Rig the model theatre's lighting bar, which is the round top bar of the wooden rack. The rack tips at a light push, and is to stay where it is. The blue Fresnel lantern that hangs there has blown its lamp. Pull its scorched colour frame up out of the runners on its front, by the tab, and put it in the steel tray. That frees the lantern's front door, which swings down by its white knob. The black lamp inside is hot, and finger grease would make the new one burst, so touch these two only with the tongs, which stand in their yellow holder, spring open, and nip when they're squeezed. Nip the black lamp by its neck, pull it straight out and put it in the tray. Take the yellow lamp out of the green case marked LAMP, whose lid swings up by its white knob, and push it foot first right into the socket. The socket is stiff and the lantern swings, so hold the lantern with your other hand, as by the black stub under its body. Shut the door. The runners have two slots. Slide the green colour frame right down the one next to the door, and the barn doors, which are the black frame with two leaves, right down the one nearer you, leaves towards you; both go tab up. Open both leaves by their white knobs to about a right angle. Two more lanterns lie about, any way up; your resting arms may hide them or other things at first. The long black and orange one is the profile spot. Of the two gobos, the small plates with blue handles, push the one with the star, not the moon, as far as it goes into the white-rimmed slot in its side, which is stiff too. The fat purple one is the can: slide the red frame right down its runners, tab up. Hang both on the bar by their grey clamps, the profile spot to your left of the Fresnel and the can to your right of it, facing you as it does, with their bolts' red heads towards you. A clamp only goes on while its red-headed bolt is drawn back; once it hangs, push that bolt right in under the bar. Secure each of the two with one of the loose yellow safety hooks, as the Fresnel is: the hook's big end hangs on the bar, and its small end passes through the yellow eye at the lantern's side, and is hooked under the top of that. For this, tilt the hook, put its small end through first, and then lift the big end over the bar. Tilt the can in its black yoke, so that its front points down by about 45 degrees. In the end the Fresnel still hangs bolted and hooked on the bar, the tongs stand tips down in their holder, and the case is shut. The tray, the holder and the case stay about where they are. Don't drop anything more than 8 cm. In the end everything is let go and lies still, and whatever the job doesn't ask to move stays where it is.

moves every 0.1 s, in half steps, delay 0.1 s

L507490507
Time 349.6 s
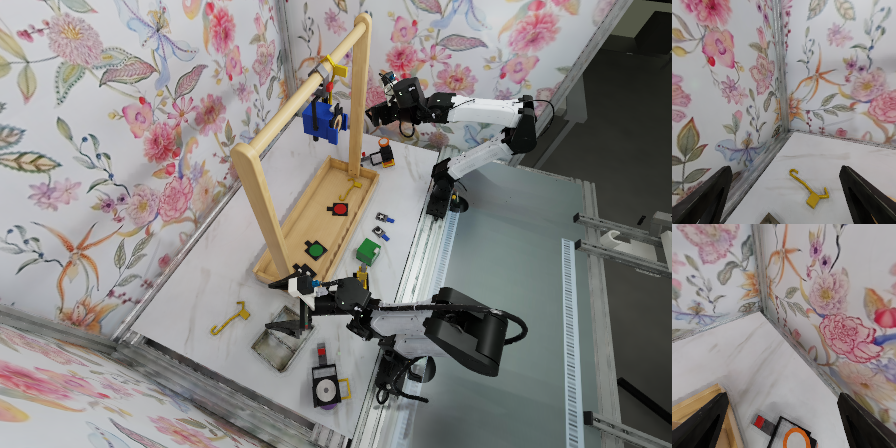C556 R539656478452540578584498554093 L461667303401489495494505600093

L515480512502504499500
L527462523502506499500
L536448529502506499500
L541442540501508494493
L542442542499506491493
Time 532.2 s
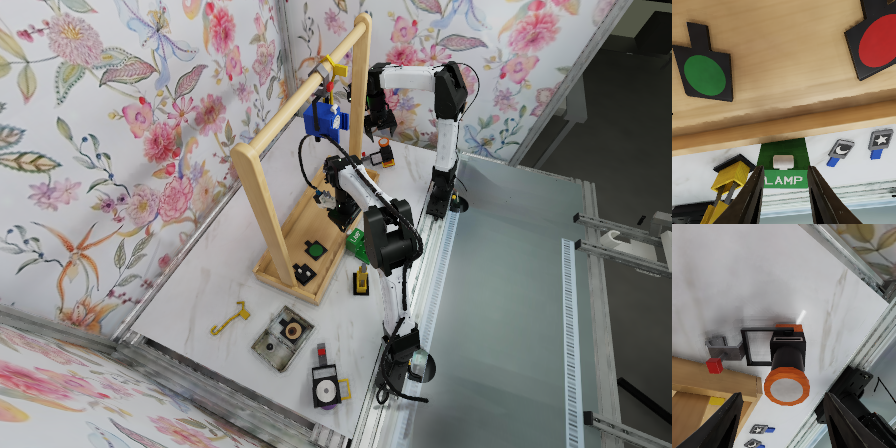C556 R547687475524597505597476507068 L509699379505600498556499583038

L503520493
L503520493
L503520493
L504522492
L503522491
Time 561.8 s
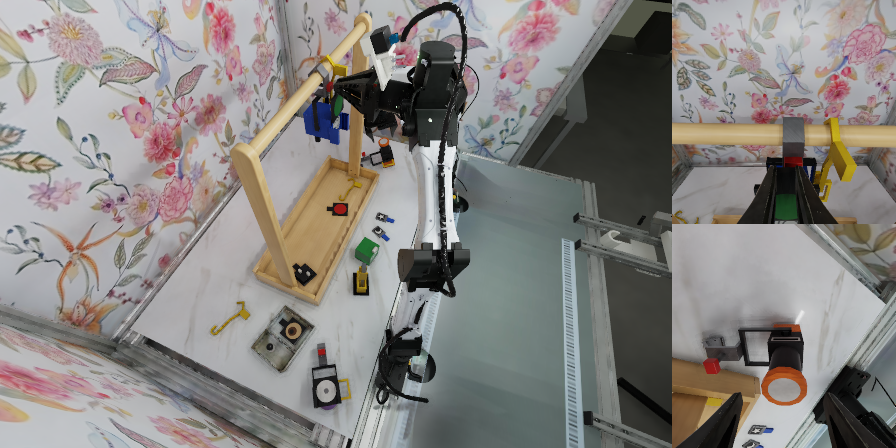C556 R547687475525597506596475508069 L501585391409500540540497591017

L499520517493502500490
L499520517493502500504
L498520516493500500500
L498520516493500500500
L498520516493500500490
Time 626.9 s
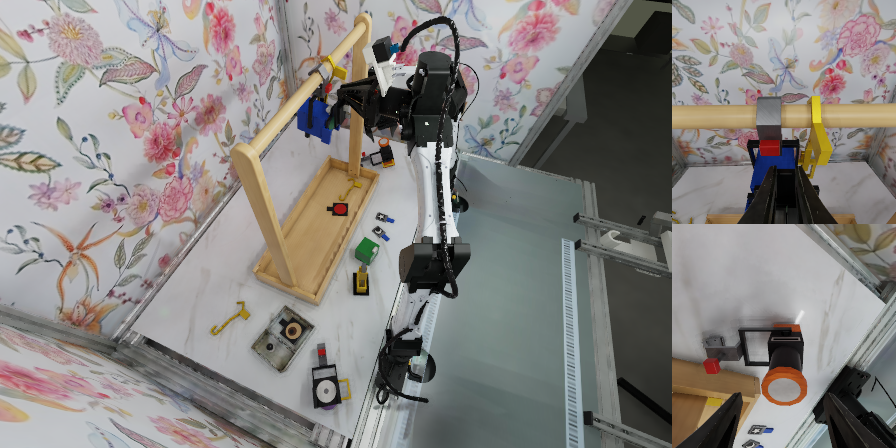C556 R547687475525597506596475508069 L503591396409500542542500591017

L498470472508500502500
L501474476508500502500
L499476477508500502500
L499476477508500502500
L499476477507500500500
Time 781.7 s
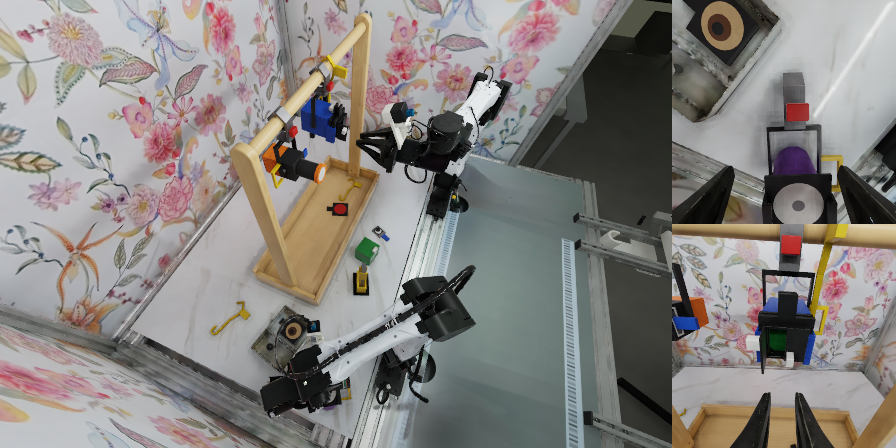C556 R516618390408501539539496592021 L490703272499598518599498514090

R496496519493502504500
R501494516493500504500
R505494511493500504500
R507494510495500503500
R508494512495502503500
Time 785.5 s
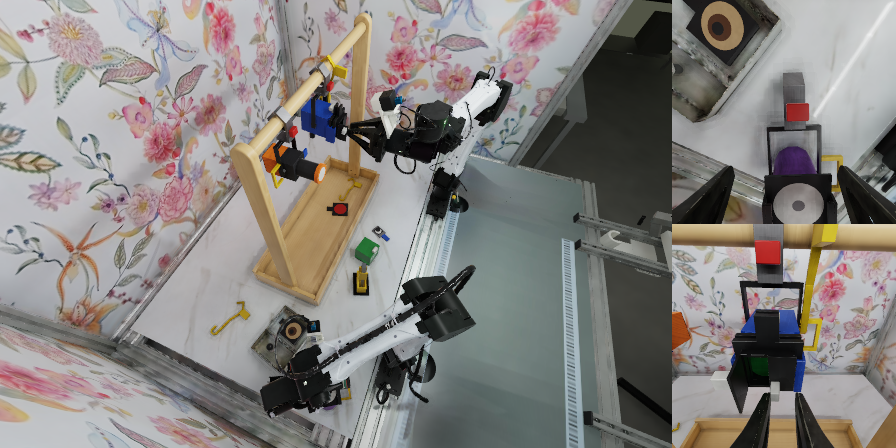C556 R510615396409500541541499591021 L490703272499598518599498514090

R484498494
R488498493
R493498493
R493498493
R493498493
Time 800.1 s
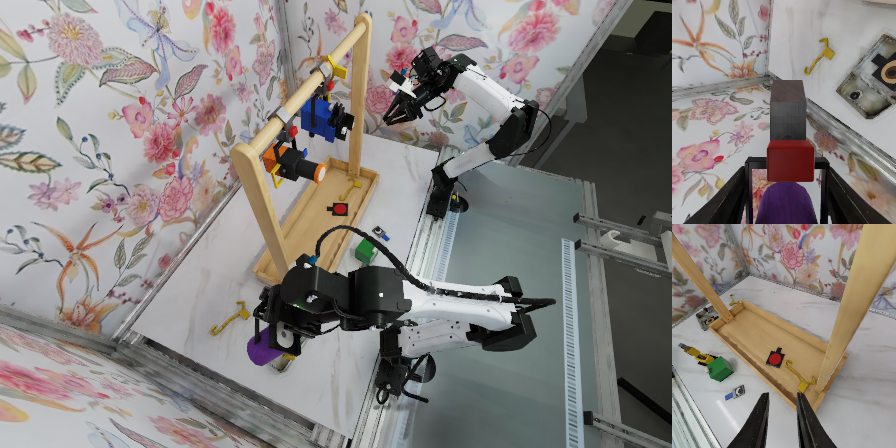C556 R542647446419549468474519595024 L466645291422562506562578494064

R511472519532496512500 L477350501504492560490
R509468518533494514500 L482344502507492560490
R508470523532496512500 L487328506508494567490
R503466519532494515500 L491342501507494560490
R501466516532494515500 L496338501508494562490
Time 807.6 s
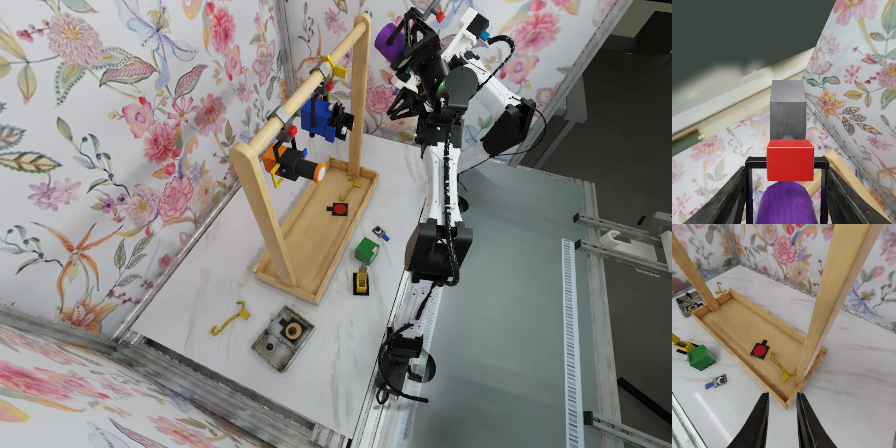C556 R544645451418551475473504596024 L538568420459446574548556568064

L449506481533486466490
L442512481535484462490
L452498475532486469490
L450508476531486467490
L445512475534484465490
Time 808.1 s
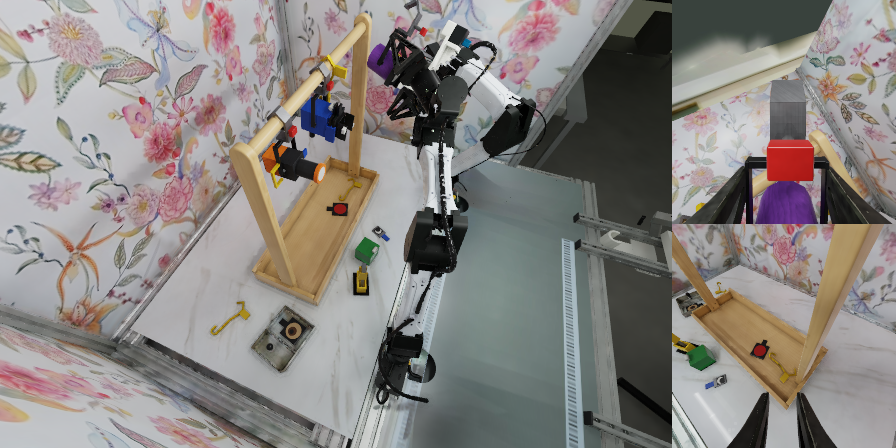C556 R544645451418551475473504596024 L534579426447451569551547572064

L447504468534484468490
L444510470534482468490
L442510467534480468490
L436508454539478462490
L433504446543476459490
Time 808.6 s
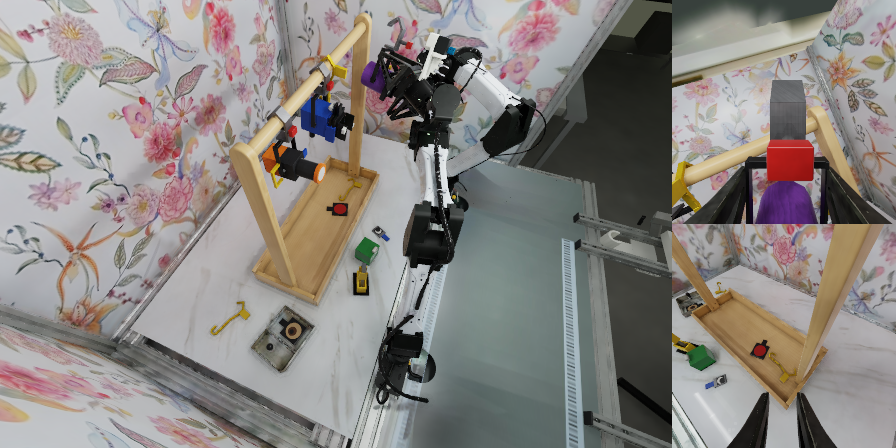C556 R544645451418551475473504596024 L529588428435456562551534578064

L443486444539480469490
L449482442540482471490
L453480445540482473490
L460476447537486476490
L460476455534486479490
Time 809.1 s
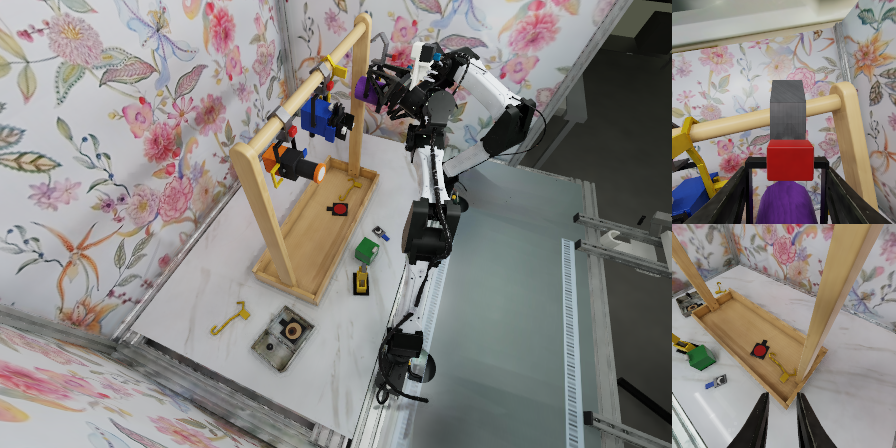C556 R544645451418551475473504596024 L523595425422463550547517587064

L459474457531488482490
L462472461530490484490
L462472465526492488490
L464468468523494492490
L465466473523494494490
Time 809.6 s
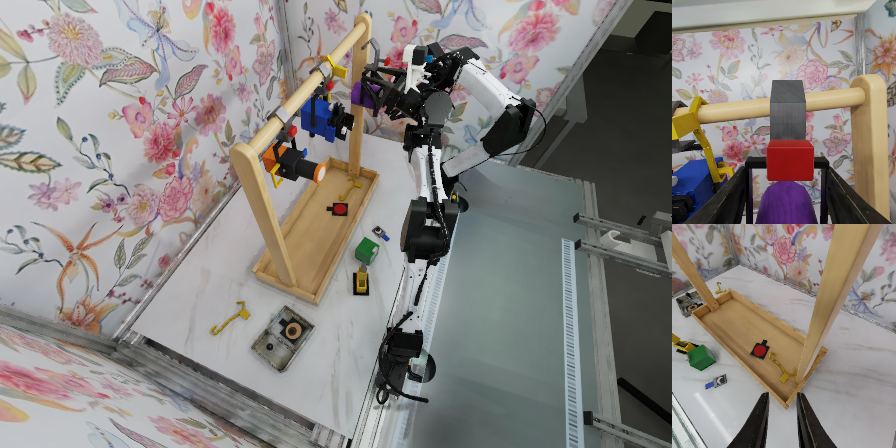C556 R544645451418551475473504596024 L519597423417466544544509589064

L466464477519496497490
L473466477518496498490
L477466477515496497490
L484466477516498499490
L486466476516498499490
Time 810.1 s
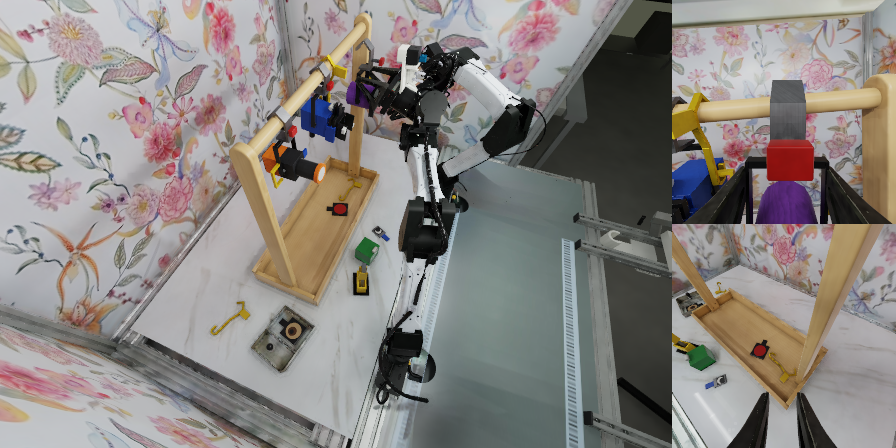C556 R544645451418551475473504596024 L516597424416466543543507590064

L486466476516498499490
L486466476516498499490
L486466476516498499490
L486466476516498499490
L486466476516496499490
L486466476516496499490
L486466476516496499490
L485466474516498499490
L486462471516498499490
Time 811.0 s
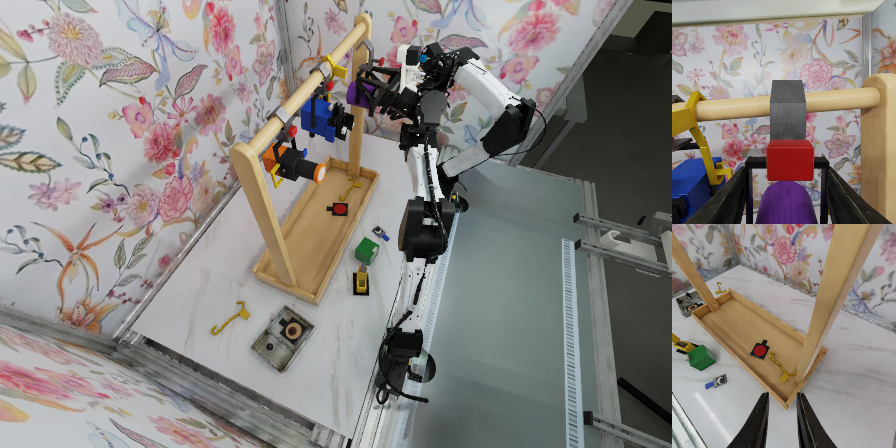C556 R544645451418551475473504596024 L516597424416466543543506590064

L487466473516498499490
L488466474513498498490
L488466474513498498490
L488466474513498498490
L488466474513498498490
L488466474513498498490
L489470476512498499490
L494478480510498501490
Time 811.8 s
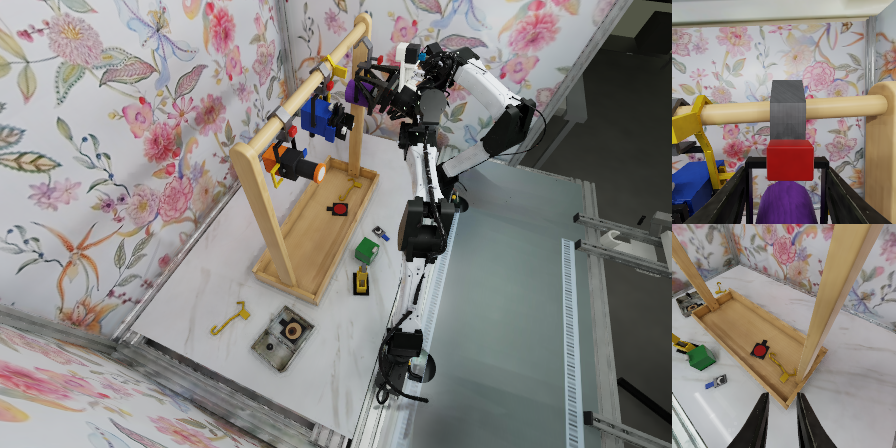C556 R544645451418551475473504596024 L515595423416465541543503590064

L497484485507498500490
L501484487507500500490
L501486490
L502490492
L500492493
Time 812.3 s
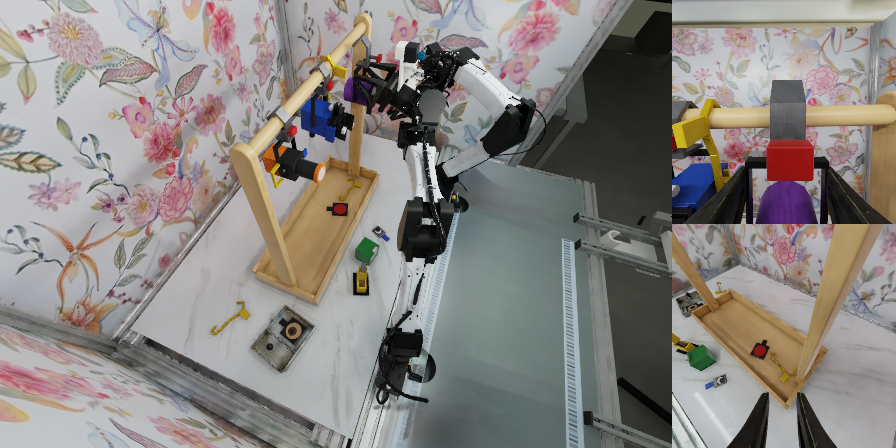C556 R544645451418551475473504596024 L515593422416464540542500591064

L502492492
L500492493
L500492493
L500492493
L501492494
L500492493
L500492493
L501492494
L501492494
L500492493
L500492493
L501492494
L501492494
L500492493
L501492494
L500492493
L501492494
L501492494
L501492494
L500492493
L501492494
L501492494
L501492494
L501492494
L501492494
L501492494
L501494494
L501494494
L499496496
L501496497
L493496500
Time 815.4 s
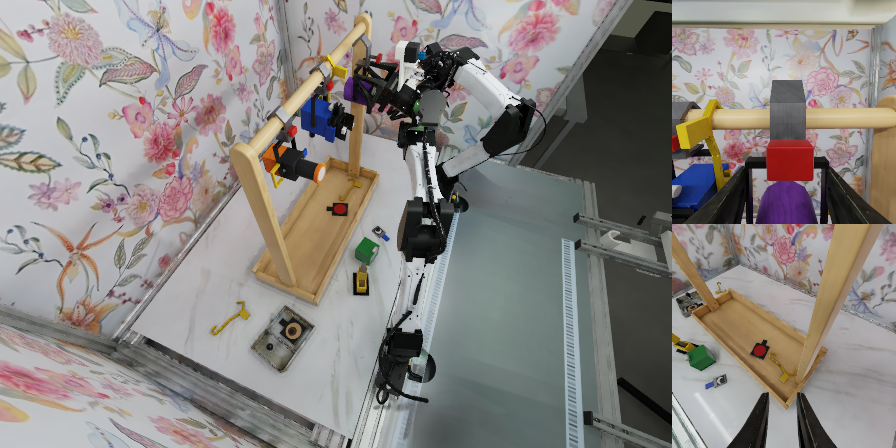C556 R544645451418551475473504596024 L515593421416463539542499591064

L483496504497500499490
L477496508
L470500513
L473504518
L479512526494502502490
L482516531492504503490
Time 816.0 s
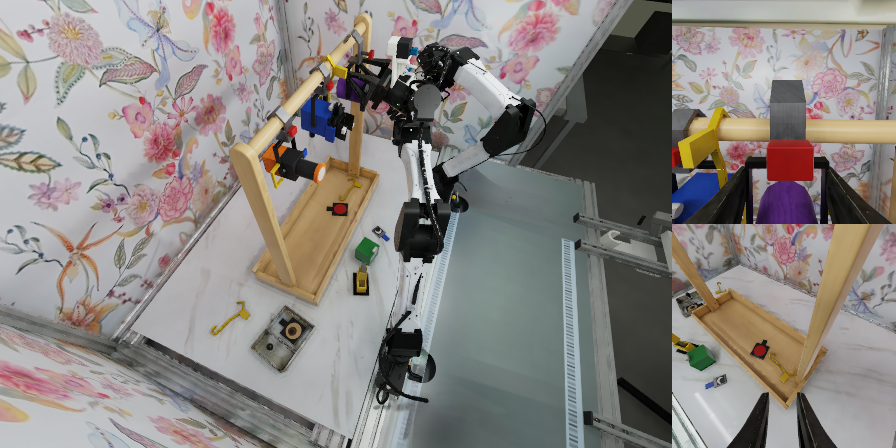C556 R544645451418551475473504596024 L509590419414464536540497592064

L484522537492506503490
L484530544491506504490
L483534550488506503490
L483536550488506503490
L477540549485504503490
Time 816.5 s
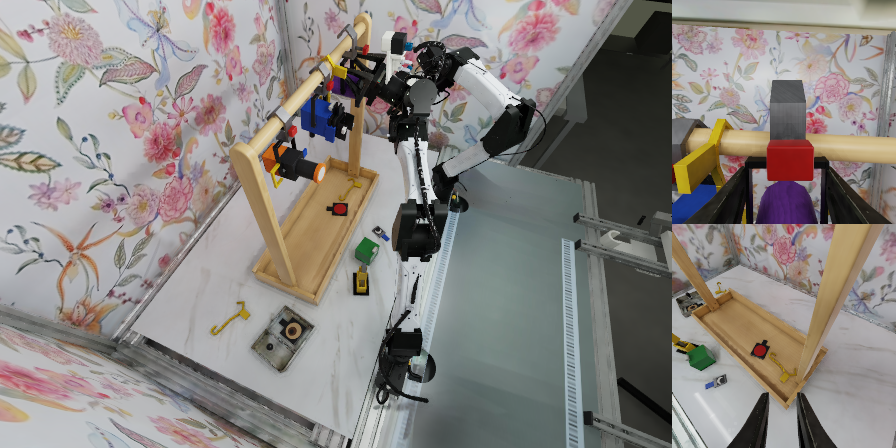C556 R544645451418551475473504596024 L507587420415463536541494591064

L476548547485502503490
L477558544485500503490
L478564543483500504490
L480570542482500502490
L479576541481498501490
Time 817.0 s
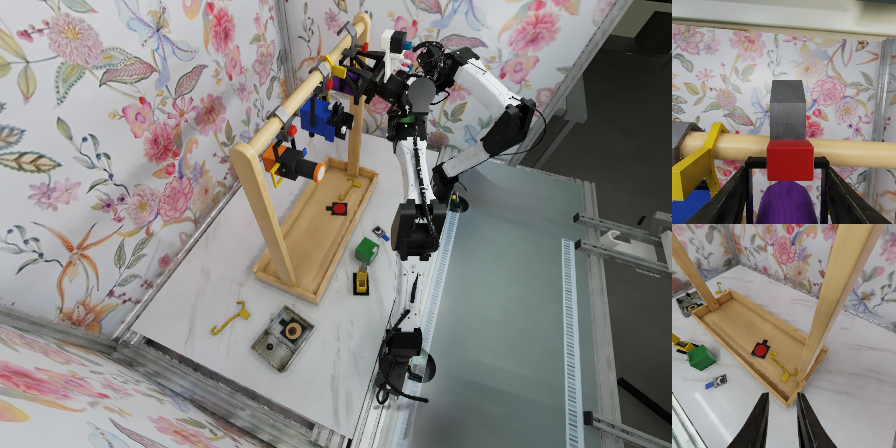C556 R544645451418551475473504596024 L506587421416461537543493590064

L477574537480496499490
L478564529484496498490
L488554522490498499490
L497554521493500500490
L501550519494502499490
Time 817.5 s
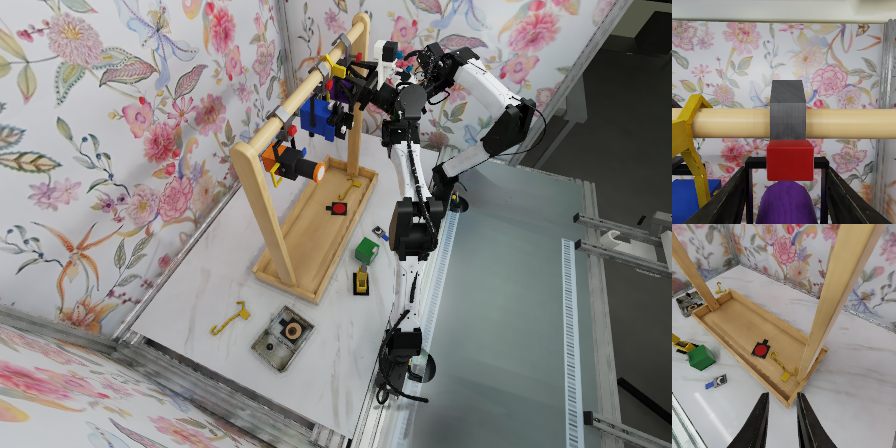C556 R544645451418551475473504596024 L503595424415463538542499591064

L502538513
L505530511
L504528509493500497490
L502530511493500497490
L501530509493498497490
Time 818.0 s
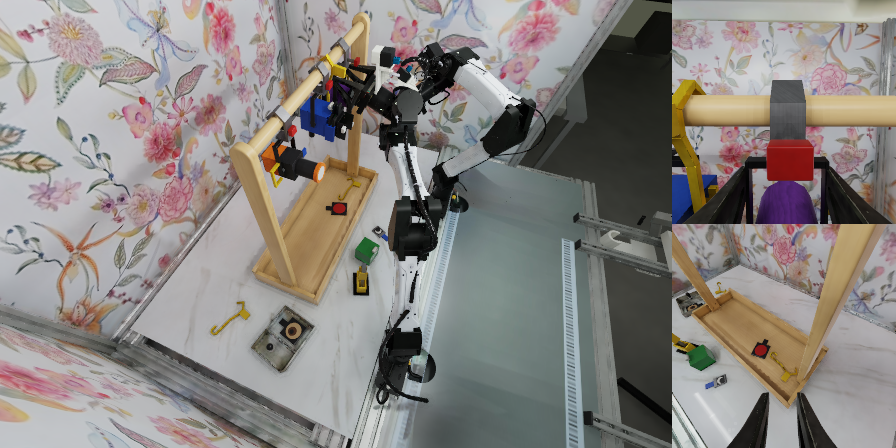C556 R544645451418551475473504596024 L502596424416462538542498591064

L502530511493500497490
L502528511492500496490
L502530511492498496490
L502530511492498496490
L501528509492498496490
L501528509492498496490
L501528509492498496490
L501530509492498496490
L501530509492498496490
L501528509492498496490
L501528509492498496490
L501528509492498496490
L501528509492498496490
L501528509492498496490
L501528509492498496490
L502528511493498497490
L502526511493498497490
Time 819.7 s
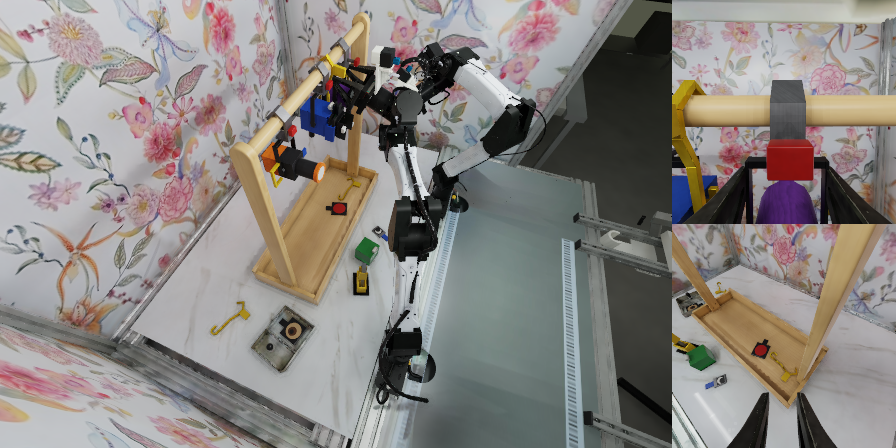C556 R544645451418551475473504596024 L502596424416461539542499591064

L502526511495498496490
L501522509493498497514
L500518507493498497507
L500512507493498497522
L502502506496500498515
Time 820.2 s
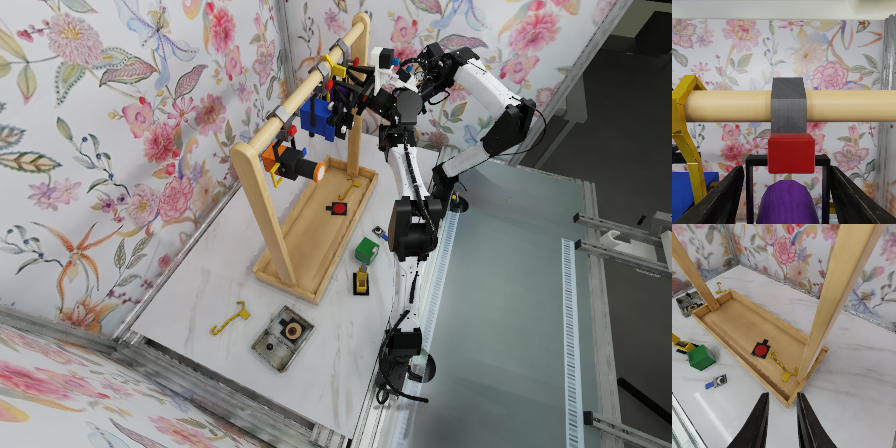C556 R544645451418551475473504596024 L502597424415462538541499591076

L519510499494500499510
L537514490
R498492494499504503500 L554522483
R495482489499506506500 L561518476
R491468482501512509500 L558514468
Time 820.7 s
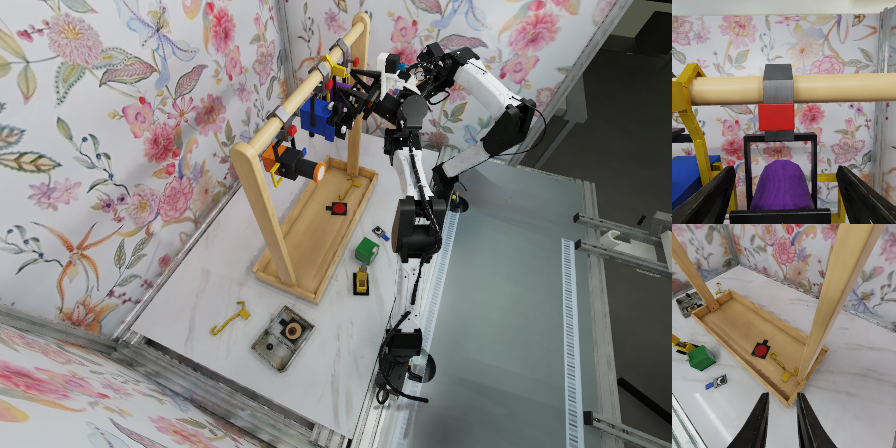C556 R544644450417550476474504597024 L509602423416465540543501590088

R487458477501514512500 L555512463
R483456478499520513500 L548508463
R480456484498524511500 L544504468501498502500
R478454488498528511495 L534486475495500503500
R475446495497532514495 L524472482489502505500
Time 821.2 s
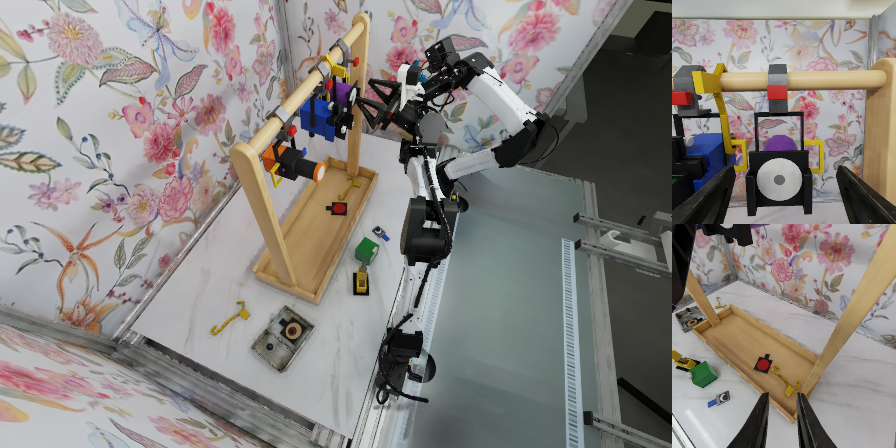C556 R543635442412544480478500598023 L518605419416464541543501590088

R474442498498534516495 L518446481482504509500
R472442502498536516500 L518428481476508511500
R473440506499538517500 L517422482473508513494
R475434509501540519500 L516422484473510513494
R479428516503540522500 L510428486479508512494
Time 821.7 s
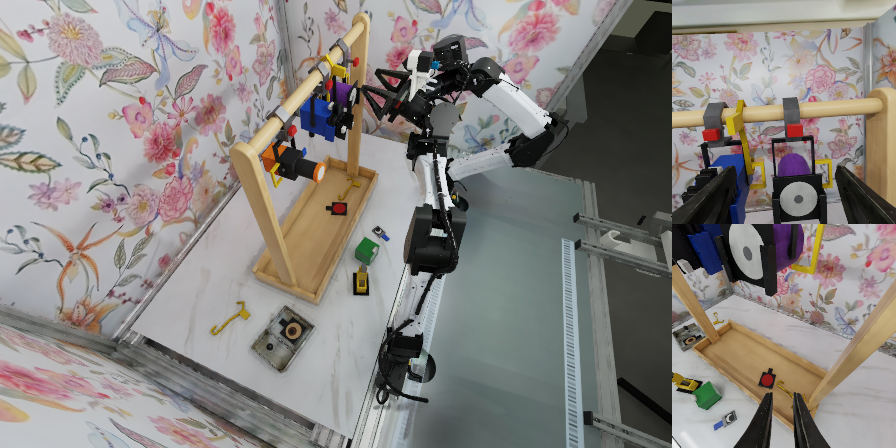C556 R539627434409539488487500599018 L520591411418465544545507589083

R482424517504540524500 L504434485482504509500
R483426518504540524495 L492444481493502504500
R485426517502540525495 L481450479501502502500
R484428520502538525500 L466452470513502498500
R481432522501538523500 L454448461524502493500
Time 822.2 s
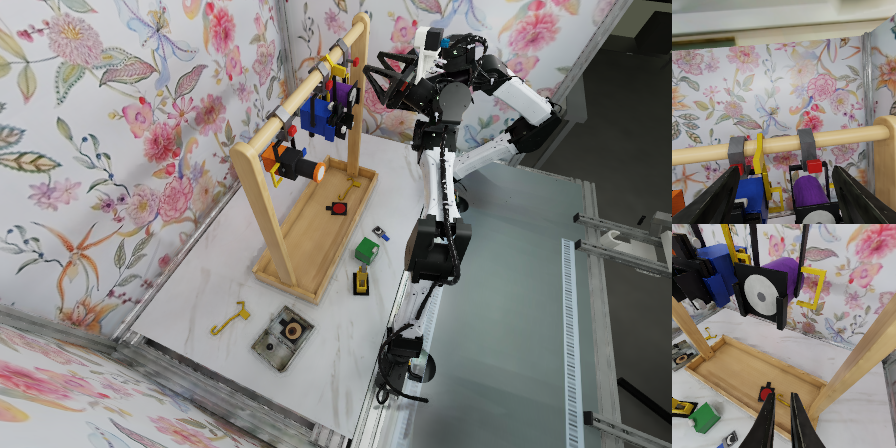C556 R536618429405532498497497600013 L519579405418465545546508589080

R483440526500536522500 L454454463526500492500
R484440523500534522500 L454450456532502493495
R486438519498534523500 L454450453533502492495
R488436515498530523500 L457456457530502494500
R487434513498530523500 L455452451533502495500
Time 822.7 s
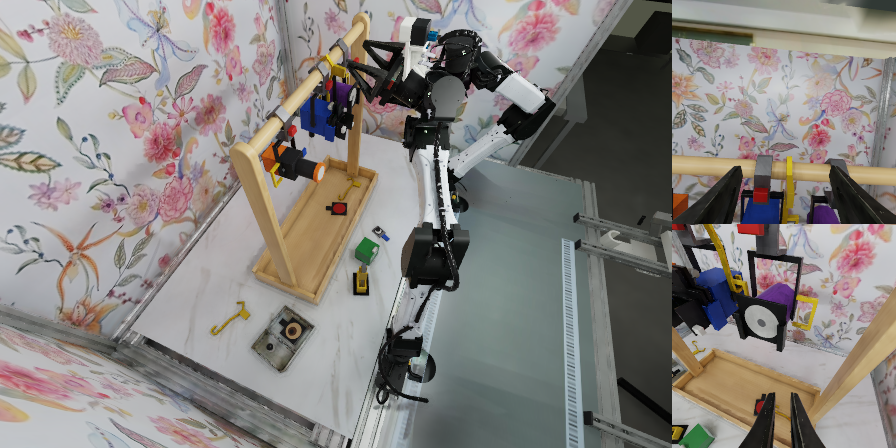C556 R534613426404527507506495600013 L509571396415462536543486589076

R487432513497532524500 L454450446535502496500
R489434512497530524500 L458454451534504497500
R489430509496532527500 L460452447535504498500
R489426509496534527500 L461452445534504501500
R490426507496532527500 L464454450532504501500
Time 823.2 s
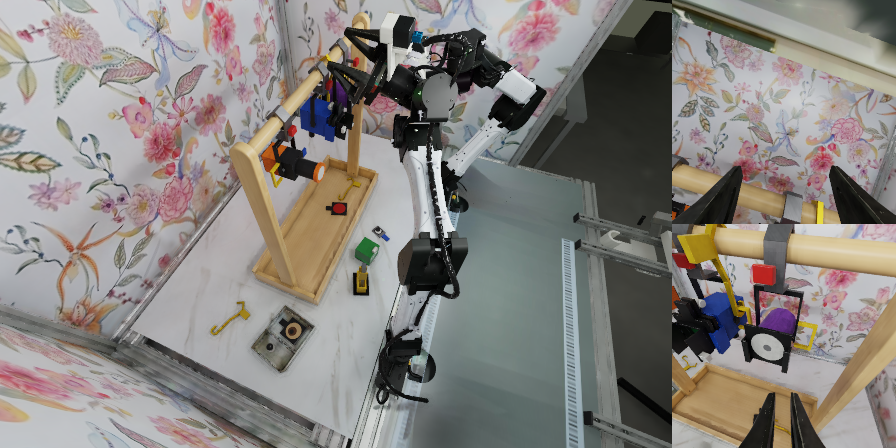C556 R531605423403520516515493599013 L500563384412459525541463583076

R491424508493534526495 L464454447533504502495
R493426507493534526495 L465452444536504503495
R494428506493532526500 L467456447532504505500
R497434509492532524500 L465458444531502506500
R499438510494530523500 L464460442532502508500
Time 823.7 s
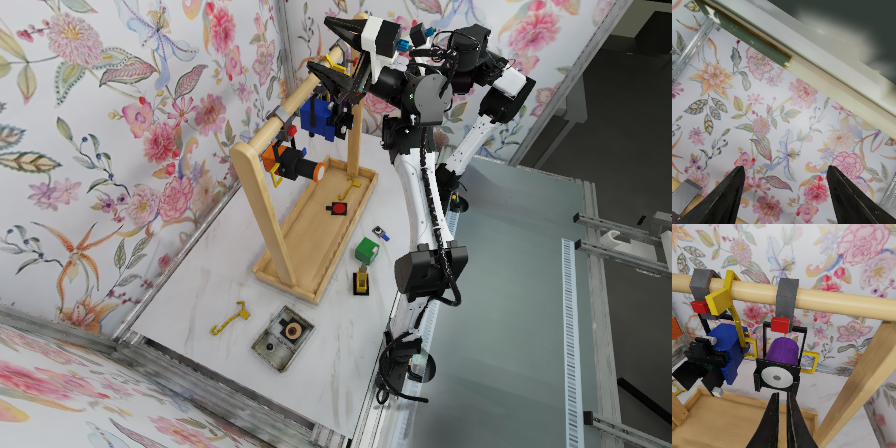C556 R528597418404512525525494597007 L493556372411456514539445574072

R501438509494528523500 L462458439532502508500
R499446510494524521500 L464458435531500511500
R500448514493522519500 L466458434531500513500
R499450517492520517500 L467460436529500514500
R503460515493518514500 L476470461519502511500
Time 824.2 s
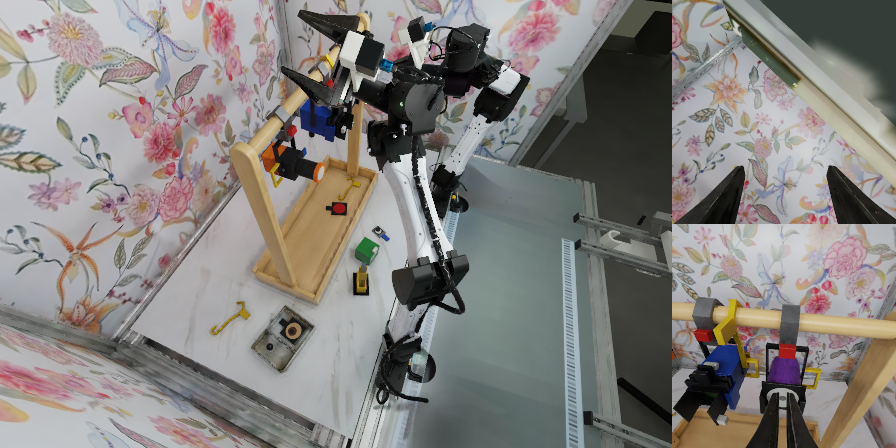C556 R524591416406506534534496594007 L484549356412452500539430560072

R498472516495514511500 L481472460518502512494
R495478518497512509500 L480470456519502514494
R490480521497510509500 L474468440523498516500
R493480519497508509500 L481474457516500513500
R497482514496506508500 L487472458514502514500
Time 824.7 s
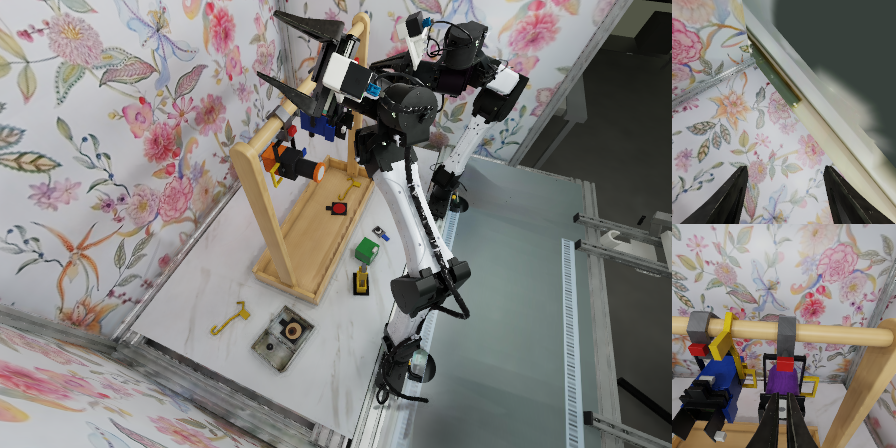C556 R522589417408503539538497592007 L479543341416448486541421546066

R500484507496504508500 L488470453516502516500
R502484506496504508500 L483466439519500518500
R503484508496504508500 L489472459513500516500
R503484508496506508500 L494472458511502517500
R503484508496506508500 L493474457512500518500
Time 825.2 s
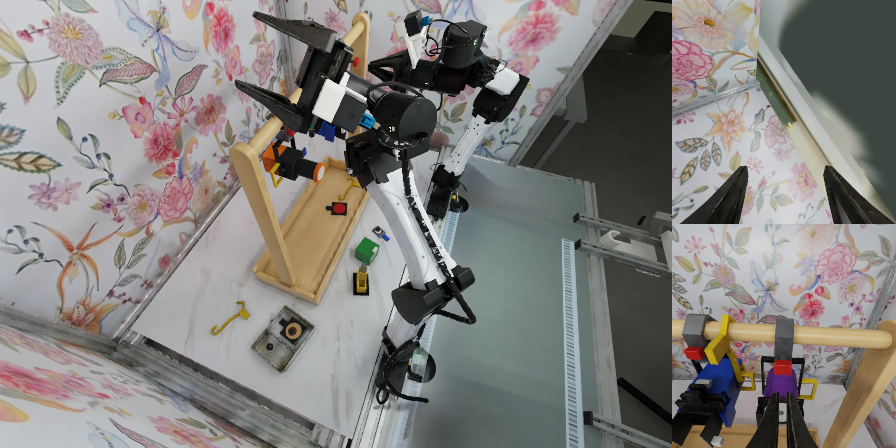C556 R522589417408503538538497592007 L478538328421444476547419534066

R503484508496506508500 L489472440516498521500
R503486508496504508500 L490478463508500516500
R502486506496504508500 L494478463509500518495
R503486508497504507500 L497476459509500521495
R503486508496506505500 L496474450509498521500
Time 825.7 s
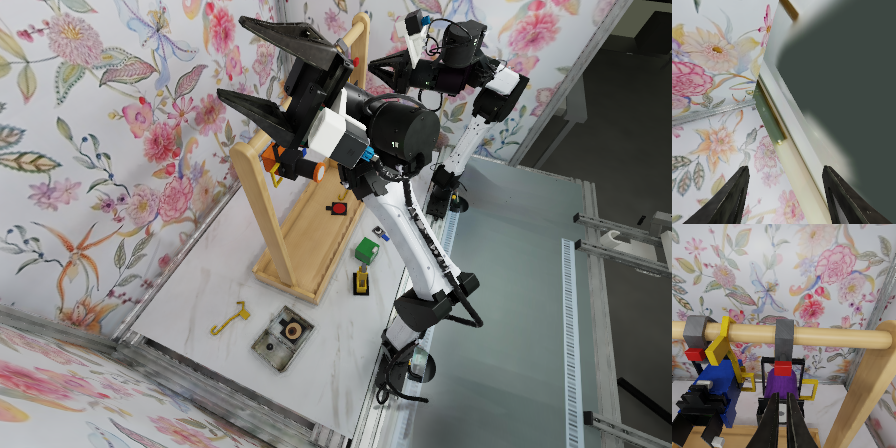C556 R522588417408503538538497592007 L477535314428441464554420525062

R503486508496506505500 L497476459508498519500
R503488508496506505500 L497478471504500517500
R504490509496504505500 L492484481500500514500
R504490509496504505500 L488486486496500512500
R504490509496504505500 L488488493494500509500
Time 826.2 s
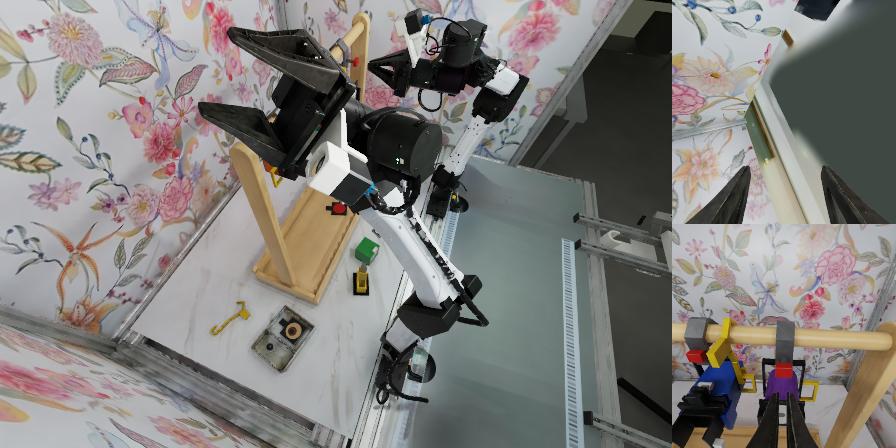C556 R522588417408503538538498593007 L478531302436437455562424519062

R504490509496506505500 L487490499493500507500
R504490509496506505500 L483494507491500504500
R505490511496506505500 L479494509489500502500
R504490509496506505500 L481494511489500502500
R504490509496506505500 L481494508489500502500
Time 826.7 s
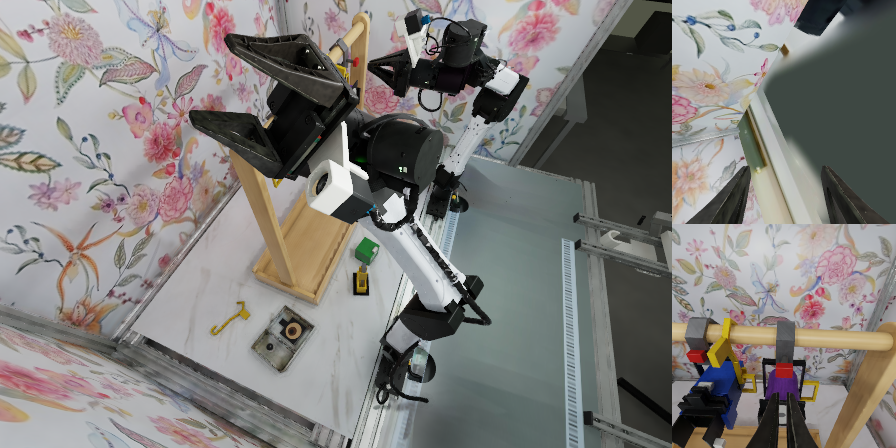C556 R522588417407503538538498593007 L479530298440436452565426517062

R504490509496506505500 L482494512488500501500
R504490509496506505500 L481496515489500498500
R504490509496504505500 L480496521488502496500
R504490509496504505500 L479496523486502497500
R504490509496504505500 L481498522486500497500
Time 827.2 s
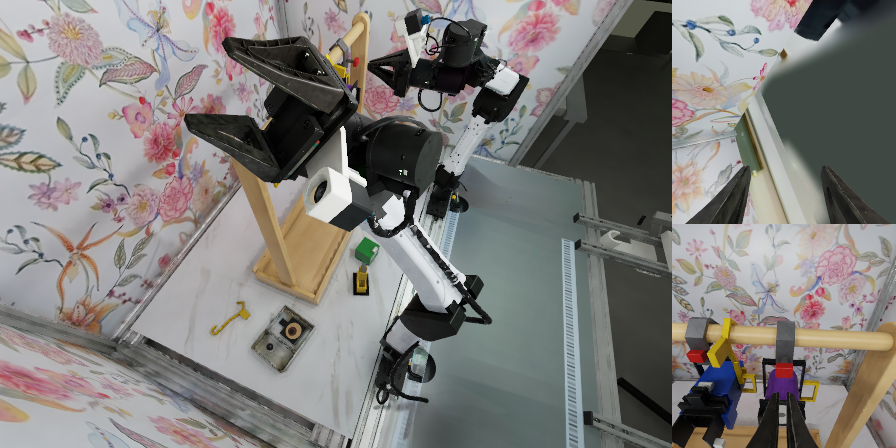C556 R522588417407503538538498593007 L479529296442435451567428515062

R503490508496504505500 L481498522485500496500
R504490507496504505500 L479498523485500496500
R504490507498504504500 L479498523485500496500
R504490507496504505500 L476500526485500496500
R504490507498504504500 L476500526485500496500
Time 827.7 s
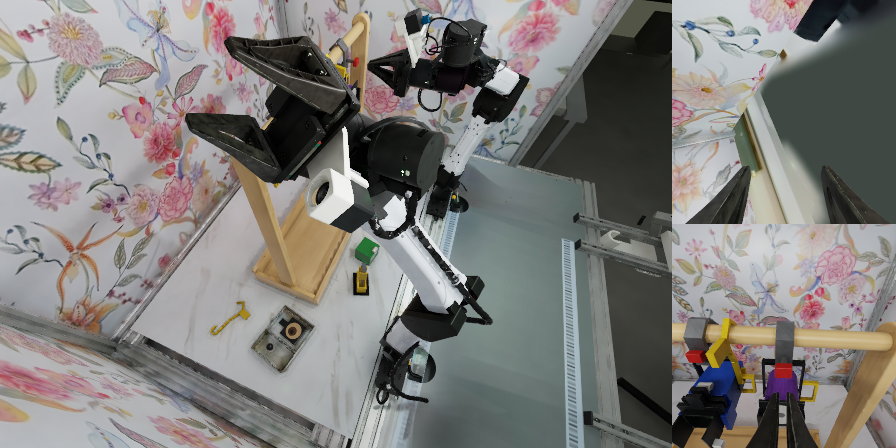C556 R522588417408503538538498592007 L480529295442435451568428515062

R504490507496504505500 L476500526485500496500
R504490507496504505500 L476500526485500496500
R504490507498504504500 L476500526487500494500
R504490507496504505500 L478502524487500494500
R504490507496504505500 L478502522489500495500
R504490507498504504500 L480504521491500494500
R504492507498504504500 L481504518492500496500
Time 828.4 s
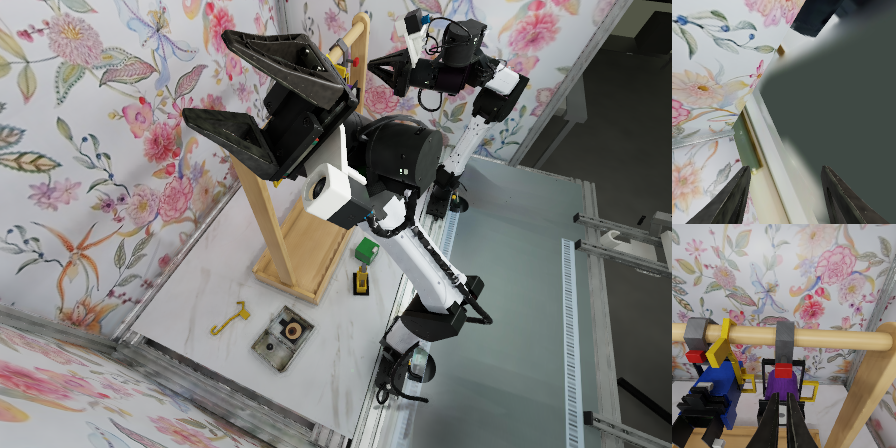C556 R522588417408503538538498592007 L479529296442434453568429517062

R504490507496504505500 L482504517494500494500
R504490507496504505500 L482504517494500494500
R504490507496504505500 L484504516495500496500
R504490507498504504500 L484504516495500496500
R504490507498504504500 L484504516495500496500
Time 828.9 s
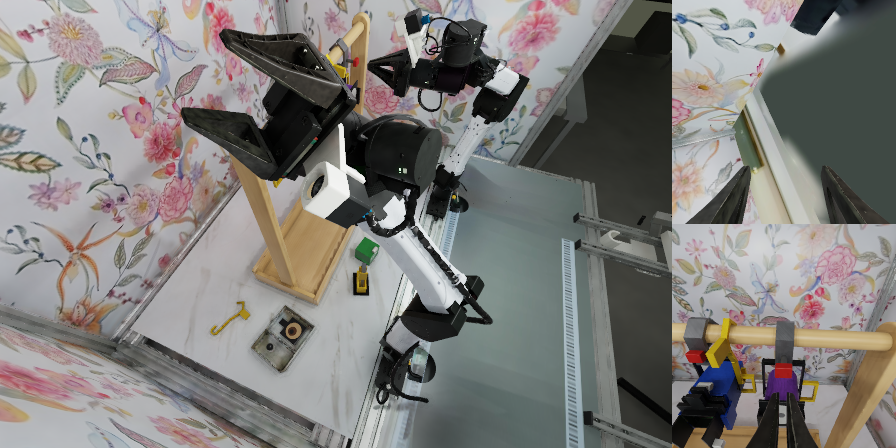C556 R522588417408503538538498592007 L479529297442434453567428518062

R504492507498504504500 L484504516495500496500
R504492507498504504500 L484504516495500496500
R504492507498504504500 L484504516495500496500
R504494507498504504500 L484504516495500496500
R504494507498504504500 L479500490497496502494
R503496505 L478496464500492507494
R503496505 L469498451501490509500
R503498505 L463502460502496506500
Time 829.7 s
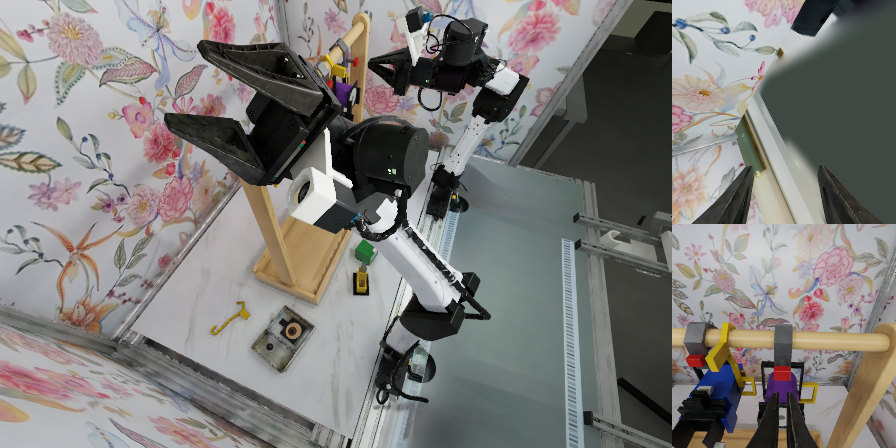C556 R522587417408502539539499592007 L475529293444433451567429522056

R503498505 L442514481496500498500
R502500503 L423524496493504490500
L421526504491504487500
L417534512491506482494
L416538515491506479494
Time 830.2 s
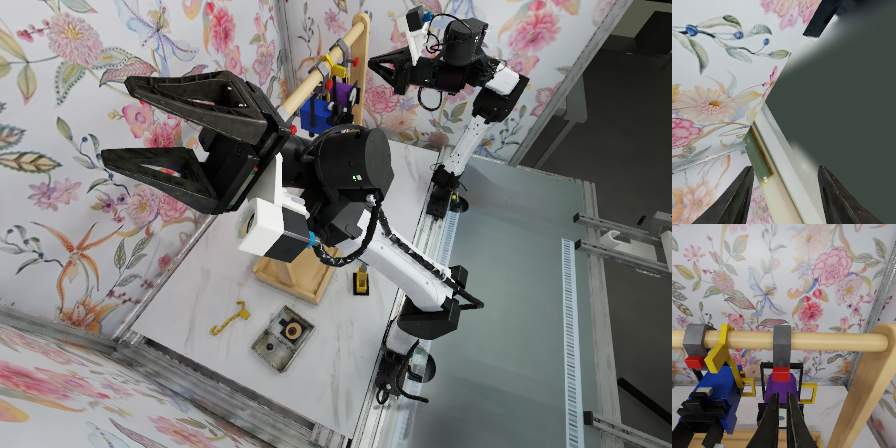C556 R522587418408501539539500592007 L464532289444433452563427527055

L415542516491506479500
L434534513494504484500
L433538516493504483500
L433542516492504481500
L430546513494504480500
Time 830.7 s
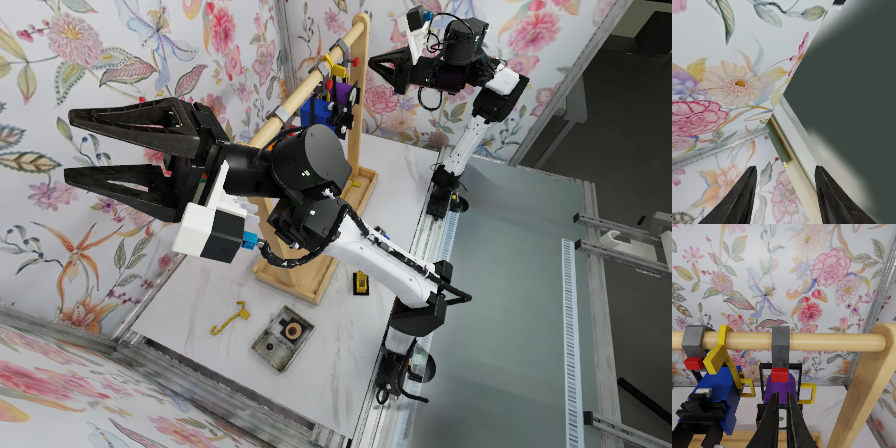C556 R522587418408501540540500592007 L448540292433439458552420531051

L442538510494502484500
L440546514495502482500
L438548515494504480500
L433554516496504479500
L446544509496502483500
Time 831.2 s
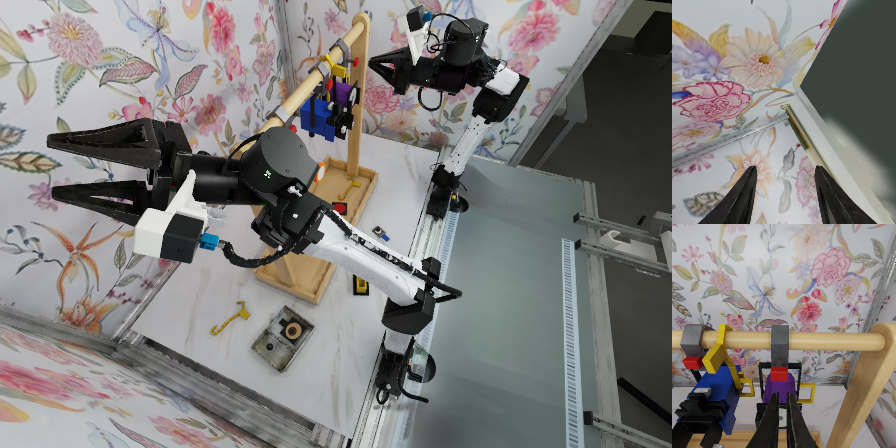C556 R522587418408501540540500592007 L437548295424447462543416534051

L445550511495502482495
L446552512495502482495
L441558513497502481500
L449550510497502485500
L447558511497502481500
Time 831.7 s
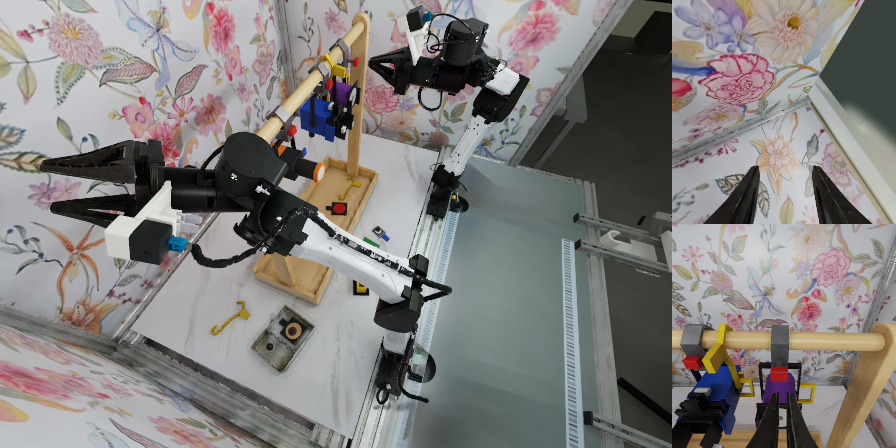C556 R522587418408501540540500592007 L426559298416456467531412537046

L449560510497502481500
L447564511496502479500
L457552507497500485500
L453560509498500482500
L453564509497500481500
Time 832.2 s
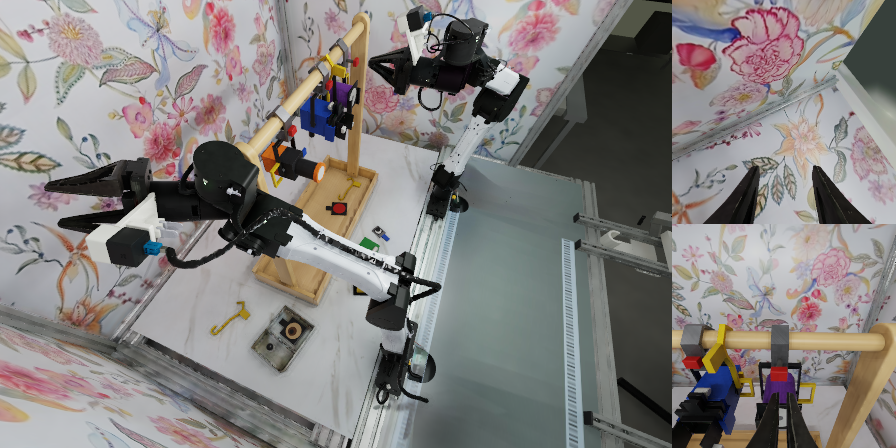C556 R522587418408501540540500592007 L416572302409469471518410540046

L451570509496500479500
L461556507497500485500
L463560506498500482500
L463564506498500482500
L458572506498500479500
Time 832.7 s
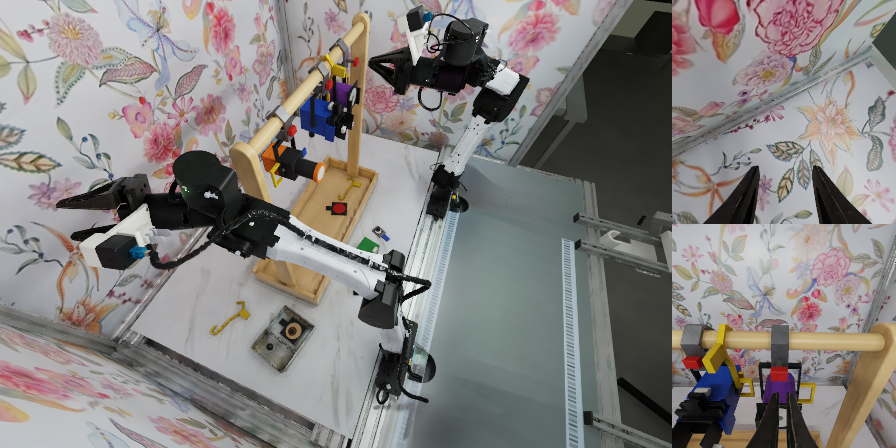C556 R522587418408501540540500592007 L408584305405482475506410544046

L463560503499498484500
L465566504498498482494
L466568503498498482494
L467572505497498481500
L472558502497498485500
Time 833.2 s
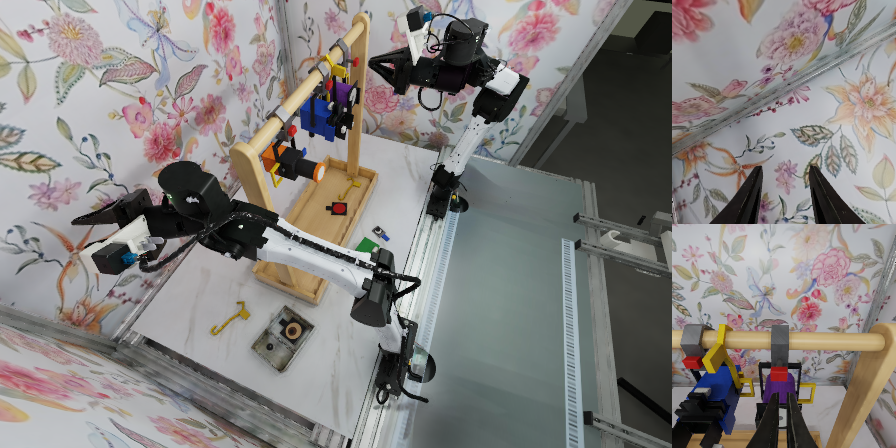C556 R522587418408501540540500592007 L402597308403495478494412546041

L472566502498498482500
L472572502497498481500
L471582503497498478500
L474566498498496482500
L476572499498496482500
